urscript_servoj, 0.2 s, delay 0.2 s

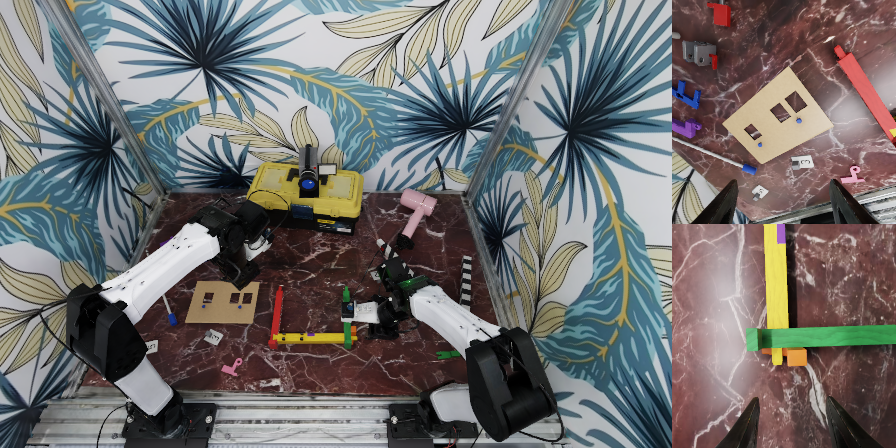R joints 21 78 43 -44 -22 -67, 203 -160 65, 0 41 -91, 100 -1 0, 45. L joints -30 98 90 -78 -13 10, 298 174 173, 15 17 -97, -63 -74 -23, 64. Camera -109 -63 898, 62 -1 -79, 0 -100 2
servoj([0.3591, 1.3668, 0.7431, -0.7690, -0.3855, -1.1713]) # right
rq_move(128) # right
servoj([-0.5284, 1.7072, 1.5621, -1.3625, -0.2249, 0.1759]) # left
rq_move(74) # left

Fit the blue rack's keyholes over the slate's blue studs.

rq_move(127) # right
servoj([-0.2996, 1.8577, 1.7605, -1.3230, -0.0928, 0.5355]) # left
rq_move(73) # left
